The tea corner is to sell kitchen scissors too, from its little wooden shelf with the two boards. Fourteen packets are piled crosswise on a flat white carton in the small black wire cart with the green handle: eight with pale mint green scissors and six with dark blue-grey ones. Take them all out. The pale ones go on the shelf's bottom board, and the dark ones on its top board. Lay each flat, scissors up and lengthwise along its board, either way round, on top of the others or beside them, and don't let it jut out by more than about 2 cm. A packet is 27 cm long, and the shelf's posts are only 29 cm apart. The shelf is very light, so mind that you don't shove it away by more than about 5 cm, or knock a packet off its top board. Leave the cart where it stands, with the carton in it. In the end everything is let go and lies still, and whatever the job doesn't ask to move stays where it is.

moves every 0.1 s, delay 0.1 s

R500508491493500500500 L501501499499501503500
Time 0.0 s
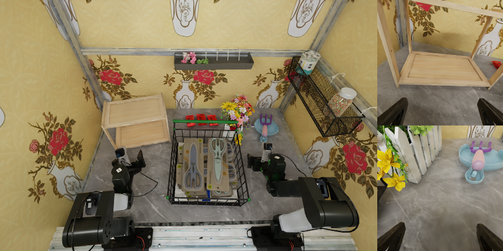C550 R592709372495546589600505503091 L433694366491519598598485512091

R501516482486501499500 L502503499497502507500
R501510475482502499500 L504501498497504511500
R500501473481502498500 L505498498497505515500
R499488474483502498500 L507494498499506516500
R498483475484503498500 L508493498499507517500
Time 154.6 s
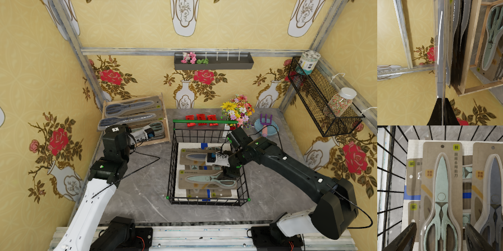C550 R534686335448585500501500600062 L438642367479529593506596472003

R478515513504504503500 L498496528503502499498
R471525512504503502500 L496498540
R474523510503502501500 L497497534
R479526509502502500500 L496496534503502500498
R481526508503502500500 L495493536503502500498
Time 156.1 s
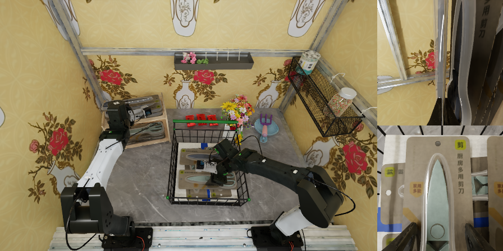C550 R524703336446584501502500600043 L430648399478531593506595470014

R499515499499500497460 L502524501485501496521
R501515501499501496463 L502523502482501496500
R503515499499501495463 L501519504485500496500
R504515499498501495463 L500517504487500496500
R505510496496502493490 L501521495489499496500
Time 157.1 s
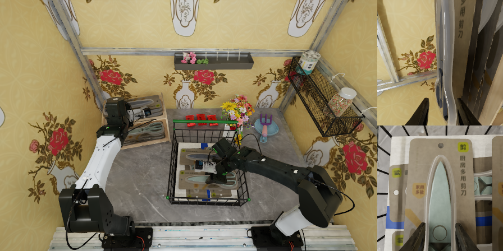C550 R524699334450587498502504600038 L431647394480540589508592461035

R499461501502498499490 L513517482496504498500
R498453507504498500490 L515525485495506499500
R497448511506499502490 L514523487495507499500
R498453512506499502490 L513518490497506499500
R498455513506502501490 L514515490498507499533
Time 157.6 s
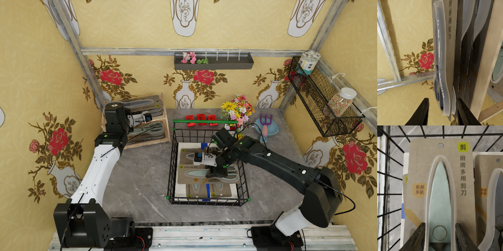C550 R522684336450587500502502600038 L434648389484539591507592462043

R499455516505505501490 L516516489498508500533
R499463516504506501490 L514516491497507500517
R497466520503512501490 L515516491497508500500
R495468522502518500490 L516517490498508500500
R492468524501524500490 L518519487498509500500
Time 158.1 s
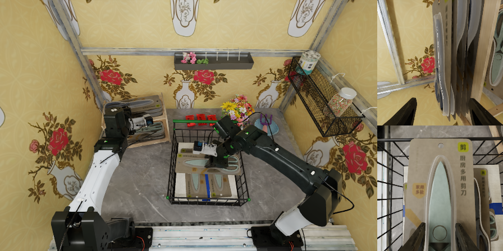C550 R521671343450586508513498599038 L437648385490536593504593464068

R490469523502526501490 L518518487498509500500
R489474519501527501490 L518515487499509500500
R487477517500527501490 L518516488499509500500
R487479517500526501490 L519517488498509500500
R487479518500525501490 L519518488498509500500
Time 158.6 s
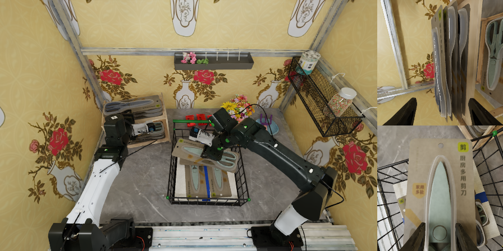C550 R517664348455587520539499592038 L441649381497532595501595468068

R489481516501522502490 L518518488498509500500
R490481515501521502490 L518518488498509500500
R491483513502518502490 L518518488498509500500
R490483513502517502490 L518518488498510500500
R490484511503513503490 L518519488498509500500
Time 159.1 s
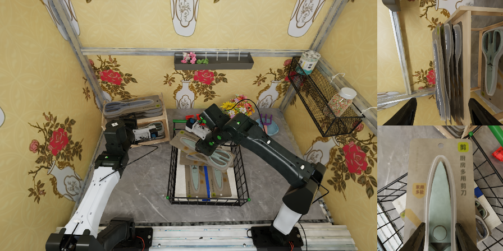C550 R513661352461588528560501580038 L446649377506528596498596472068

R489484510504509503490 L518518488498509500500
R492486508504506503490 L519518489498509500500
R493486507505503503490 L518518489498509499500
R495488505504502502490 L518519489498509499500
R495488505505502502490 L518519488497509500500
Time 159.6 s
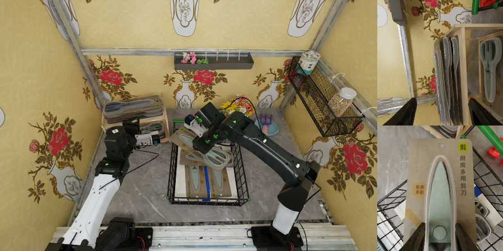C550 R512660352463588530564501576038 L451650373514524596496597476068

R494488505505501503490 L519519488497508500500
R494488506505501503490 L518519489498508500500
R494489506504501503490 L518520489497508500500
R495490505504501503490 L517520490497508500500
R496495504502500502490 L518519490497508499500
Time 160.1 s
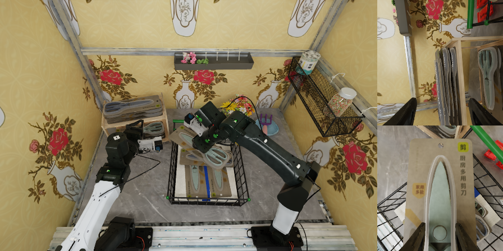C550 R511657353462586533565500576038 L456650369521521596494598480068

R498499502 L518520489497508499500
L518520489497507500500
L517520490497507500500
L517519490497507500500
L516520490497507500500
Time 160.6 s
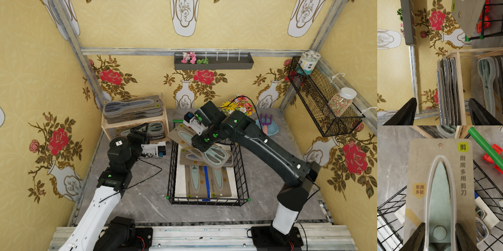C550 R511657354461586533565500576038 L461650366528517594494598484068

L517520490497507500500
L517520490497507500500
L517520490497507500500
L517520490497507500500
L517520490497507500500
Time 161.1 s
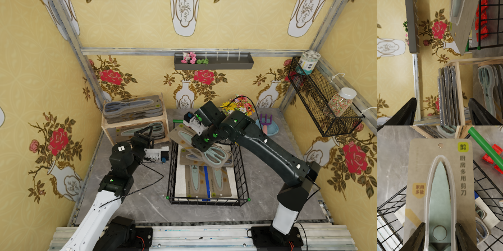C550 R511657354461586533565500576038 L467651362536513592493599488068

L517520490497507500500
L517520490497507500500
L517520490497507499500
L516520490497506499500
L516520490497506499500
